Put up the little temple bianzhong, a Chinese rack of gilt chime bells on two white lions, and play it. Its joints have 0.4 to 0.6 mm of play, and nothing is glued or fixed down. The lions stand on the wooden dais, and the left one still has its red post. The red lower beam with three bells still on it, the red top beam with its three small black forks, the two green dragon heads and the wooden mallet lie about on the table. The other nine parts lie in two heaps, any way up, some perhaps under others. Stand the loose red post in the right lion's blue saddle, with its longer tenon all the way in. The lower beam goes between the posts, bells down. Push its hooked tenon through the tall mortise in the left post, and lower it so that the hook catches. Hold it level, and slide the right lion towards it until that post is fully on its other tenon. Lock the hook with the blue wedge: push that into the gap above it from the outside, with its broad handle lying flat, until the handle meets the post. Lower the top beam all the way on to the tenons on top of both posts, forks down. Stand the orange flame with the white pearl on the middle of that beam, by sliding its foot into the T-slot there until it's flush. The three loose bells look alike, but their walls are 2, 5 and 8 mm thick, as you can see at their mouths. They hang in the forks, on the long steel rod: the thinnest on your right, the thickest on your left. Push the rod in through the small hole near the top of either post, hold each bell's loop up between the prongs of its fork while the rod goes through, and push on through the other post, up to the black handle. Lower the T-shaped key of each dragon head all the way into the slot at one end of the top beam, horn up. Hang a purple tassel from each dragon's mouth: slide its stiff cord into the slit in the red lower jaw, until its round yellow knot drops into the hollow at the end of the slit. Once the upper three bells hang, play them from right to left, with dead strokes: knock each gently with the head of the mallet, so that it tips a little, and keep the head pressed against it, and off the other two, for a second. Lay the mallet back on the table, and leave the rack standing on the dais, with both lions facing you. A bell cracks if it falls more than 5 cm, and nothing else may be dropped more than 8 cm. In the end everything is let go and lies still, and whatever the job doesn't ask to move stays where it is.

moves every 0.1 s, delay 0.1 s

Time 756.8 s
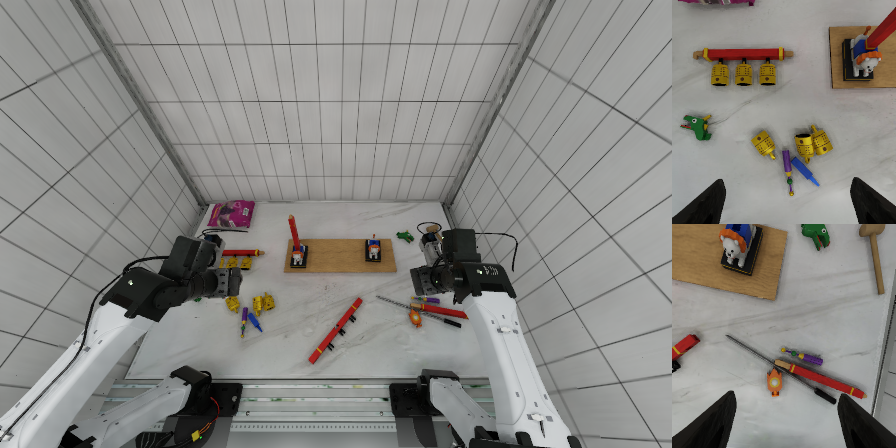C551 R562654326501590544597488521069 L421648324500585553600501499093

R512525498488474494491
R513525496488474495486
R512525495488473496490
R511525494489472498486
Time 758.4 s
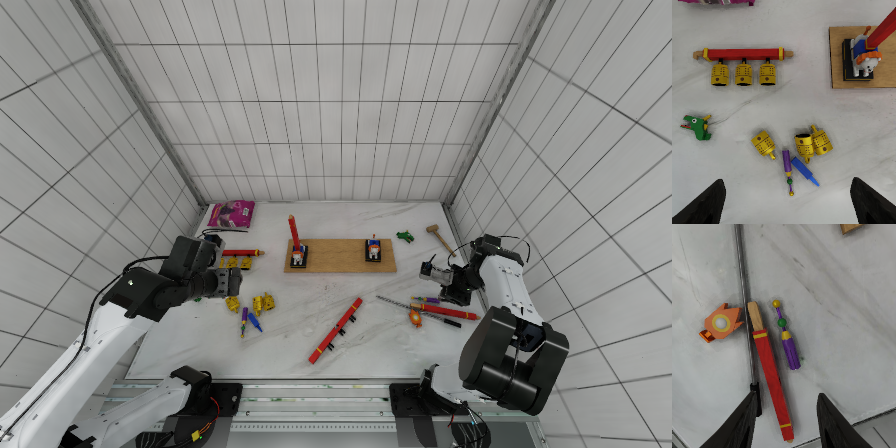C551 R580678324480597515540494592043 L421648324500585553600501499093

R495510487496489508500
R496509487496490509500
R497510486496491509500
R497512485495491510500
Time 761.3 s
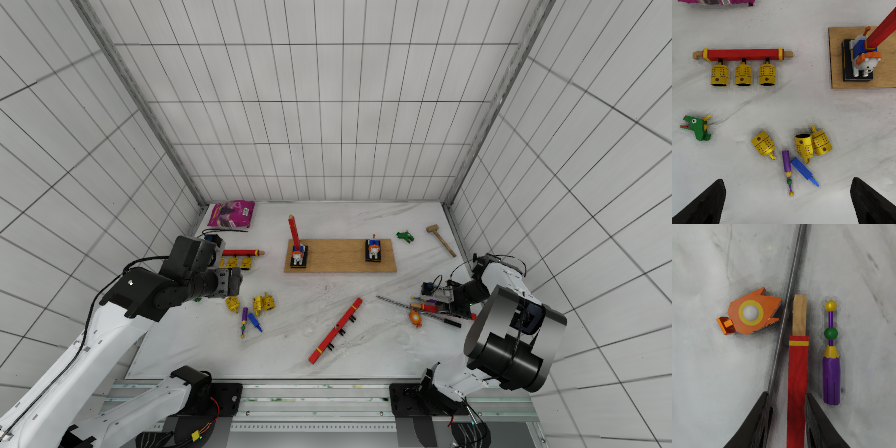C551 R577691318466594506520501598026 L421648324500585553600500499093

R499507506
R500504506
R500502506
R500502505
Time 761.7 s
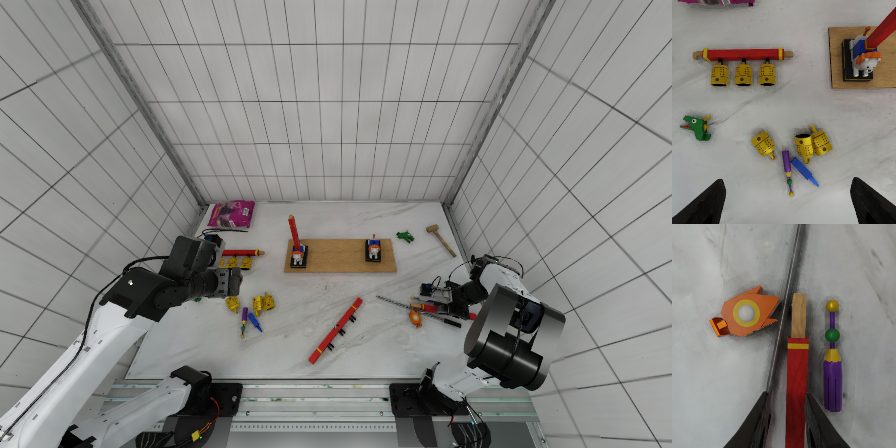C551 R577692318466594507520500598026 L421648324500585553600500499093

R500502505
R500501504
R500501502
hold
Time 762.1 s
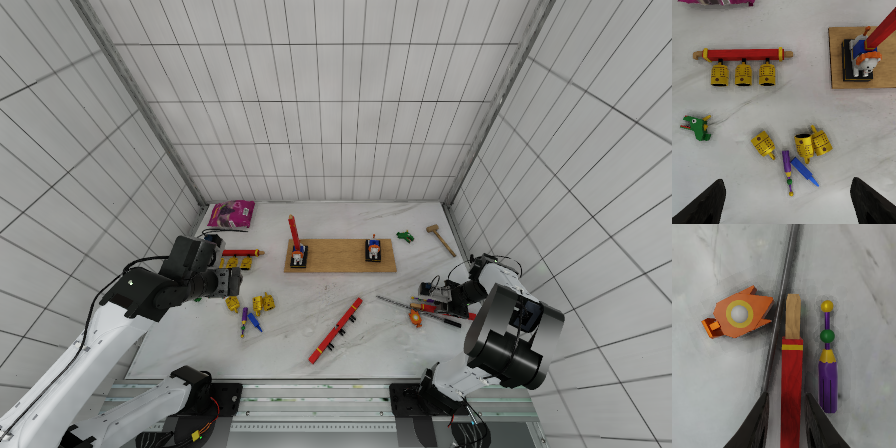C551 R577692319467594508521499598026 L421648324500585553600500499093

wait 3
R500501500
R500502500
R500504500
R500505500
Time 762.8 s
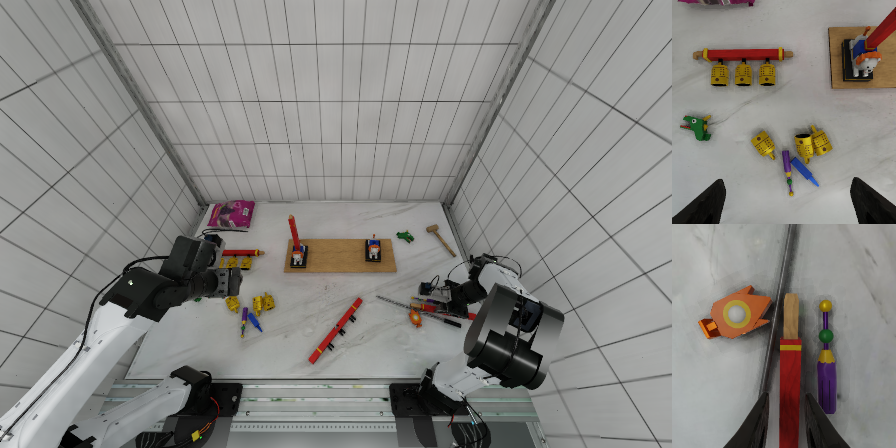C551 R577693319467594508521499598026 L421648324500585553600500499093

R500505500
R500504501
R501504501
R501504501
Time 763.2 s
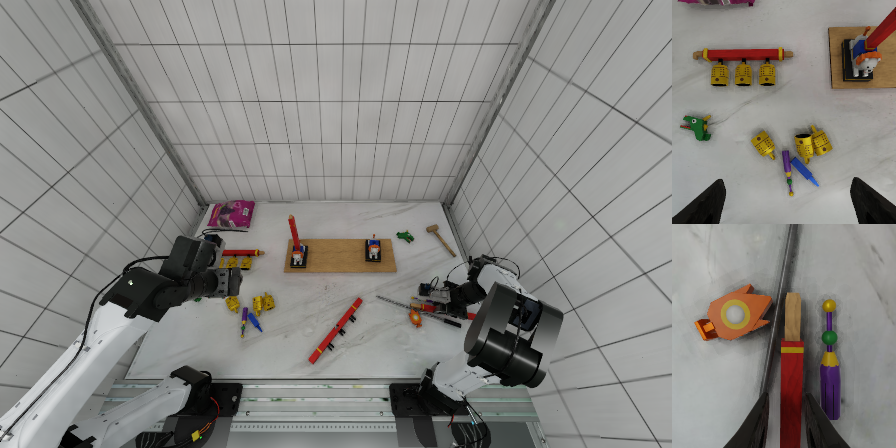C551 R577694319467594508521499598026 L421648324500585553600500499093

R501505501
R501505501
R501503501
R501502501
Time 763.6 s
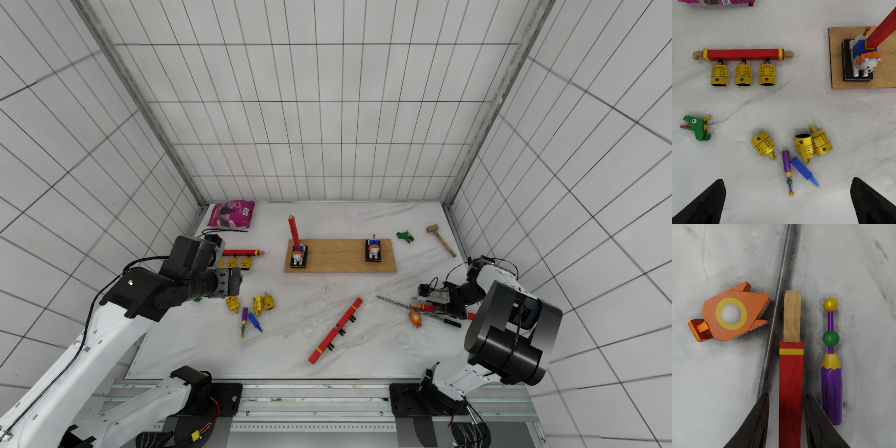C551 R577696319467594508521499598026 L421648324500585553600500499093

R500503501
R500504501
R499506500
R499506501
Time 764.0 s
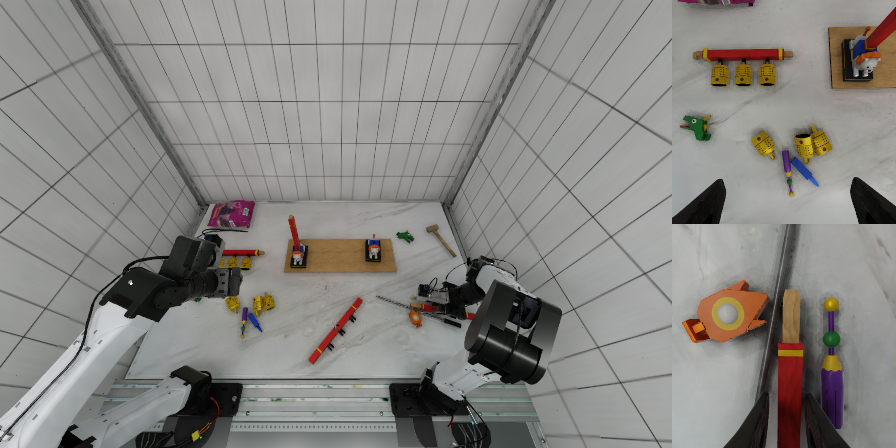C551 R577697319467594508521499598026 L421648324500585553600500499093

R499507501
R499507501
R499508501
R499508502
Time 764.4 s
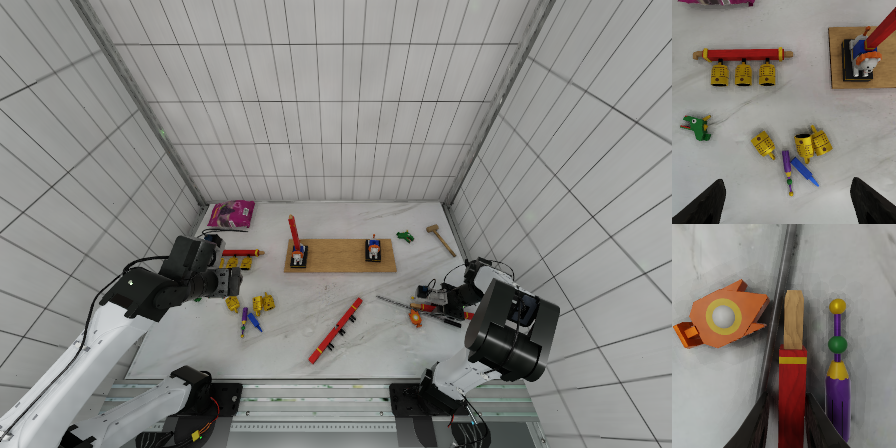C551 R577699319467594508521500598026 L421648324500585553600500499093

R500507501
R500506501
R500506501
R500506501
R500506501
R500506501
R500506501
R500506501
R500506501
R500506501
R500506501
R500506501
R500506501
R500506501
R501503501
R503499500500501500500
R503495500
R504492500
R504492500
R503492500
R503492500
R503492501
R503492501
R503492501
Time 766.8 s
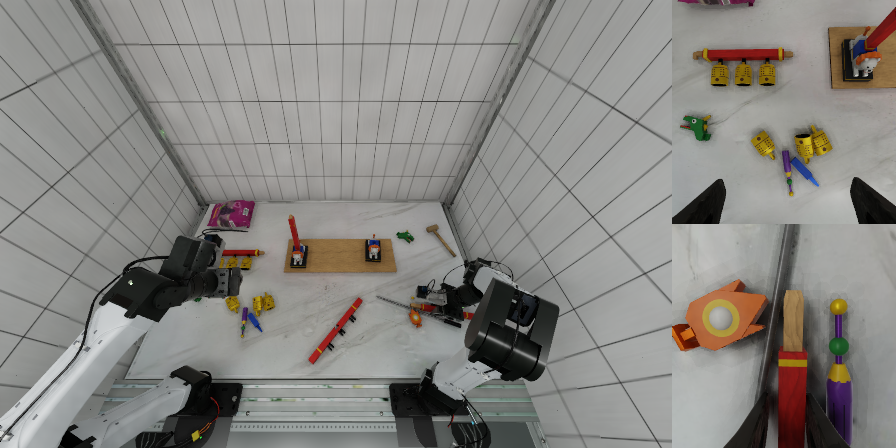C551 R577698320467594507521500598026 L421648324500584553600500499093

R502495501
R500500500500499500500
R499503499
R498504500
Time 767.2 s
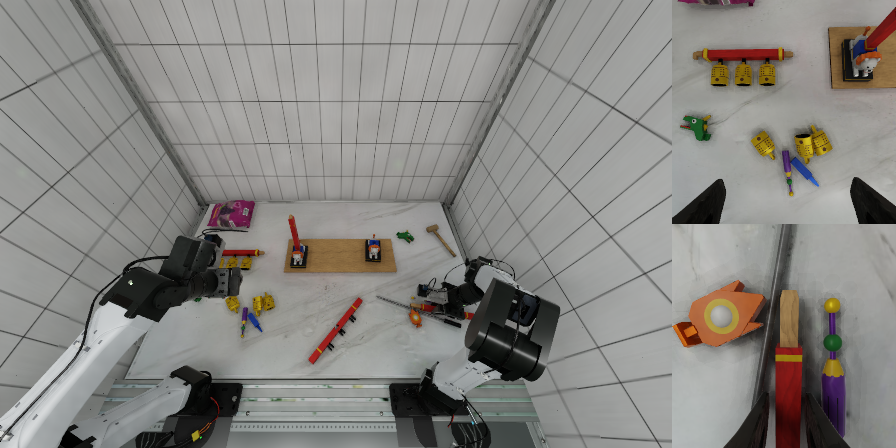C551 R577698320467594508522500598026 L421648324500584553600500499093

R498506500
R498508500
R498510500
R498511499
R498510499
R498507500
R498507500
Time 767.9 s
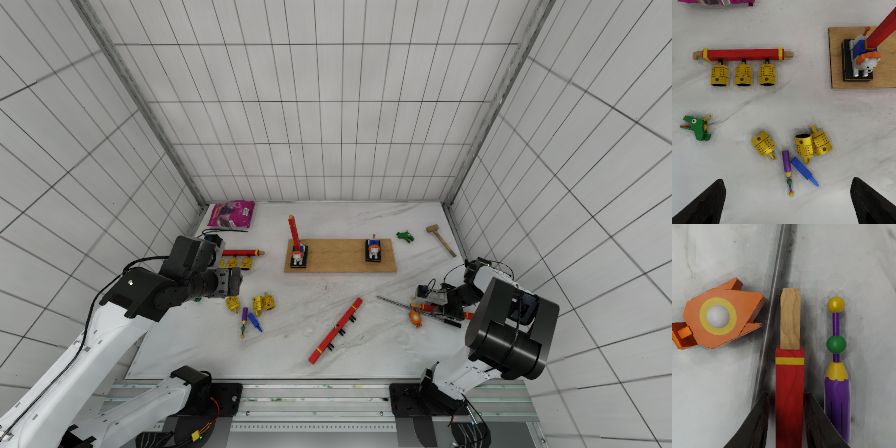C551 R577699320467594507522500598026 L421648324500584553600500499093

R498507500
R498507500
R498506500
R498506500
R498506500
R498506500
R498506500
R498506500
R498506500
R498506500
R498506500500500499481
R498506500500500499481
R499506500500499499491
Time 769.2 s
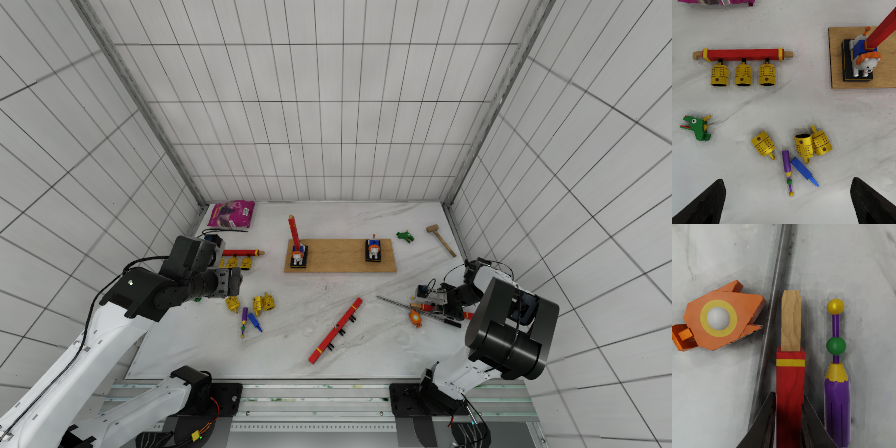C551 R577699320466594508522500598016 L421648324500584553600500499093

R500506500500499499493
R500506500500499499493
R499506500500499499493
R499497500
R500488500
R500475500
R500462500
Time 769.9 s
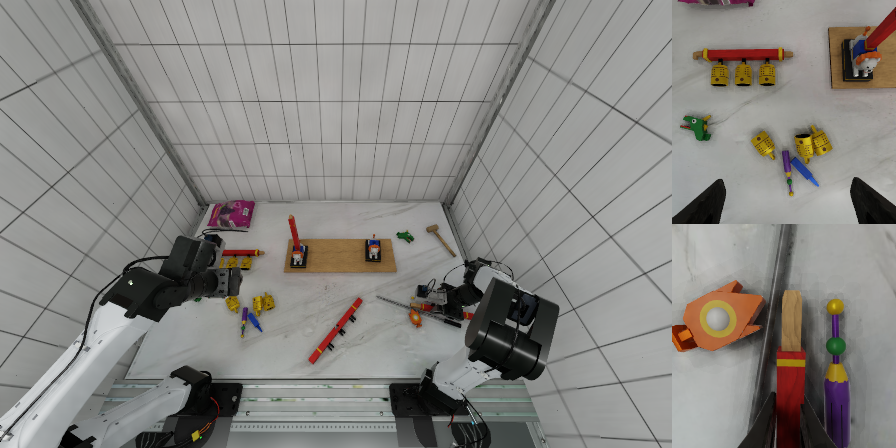C551 R576698319466594507522501598016 L421648324500584553600500499093

R501464500
R500472499
R498484495
R498489495
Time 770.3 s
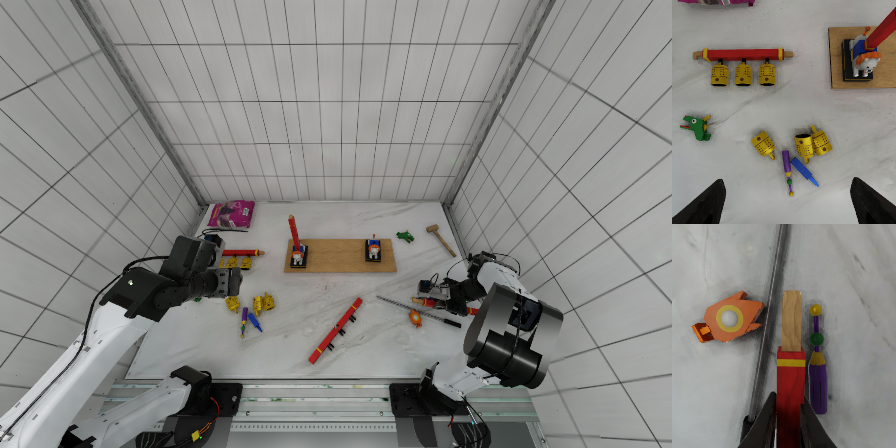C551 R576692320466594508522500598016 L421648324500584553600500499093

R500490497
R500490499
R501490500
R502492501
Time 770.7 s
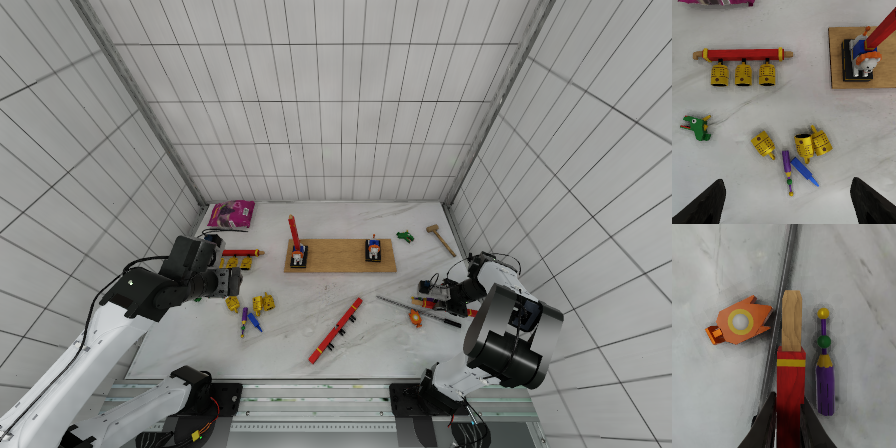C551 R576690320466594508521500598016 L421648324500584553600500499093

R501496500
hold
hold
hold
